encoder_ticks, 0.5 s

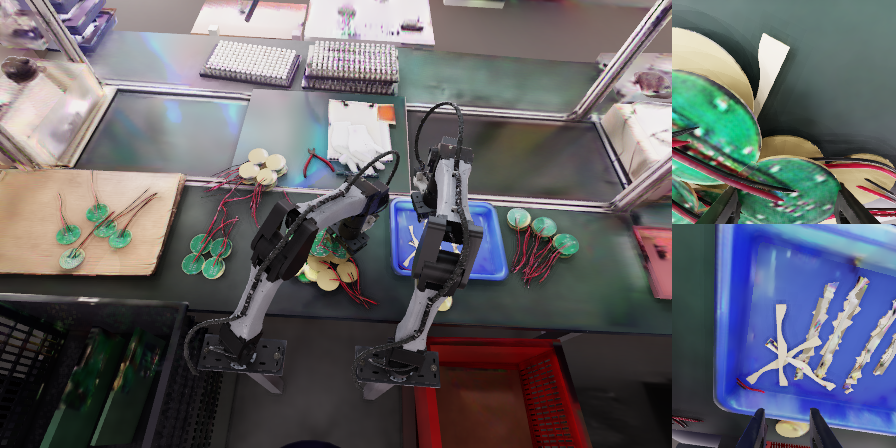R joints -10 112 100 -78 0 -24, 363 -255 125, -1 0 -100, 25 -97 0, 30. L joints -40 125 100 -75 -4 3, 296 -36 41, -10 17 -98, -68 -73 -6, 60. Camera -160 -32 964, 50 2 -87, 7 -100 2
1938,3321,3181,1155,2049,1774,30,1596,3474,3183,1194,2002,2077,60

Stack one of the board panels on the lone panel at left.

1953,3312,3171,1160,2048,1784,30,1803,3146,2858,1277,2000,2334,44
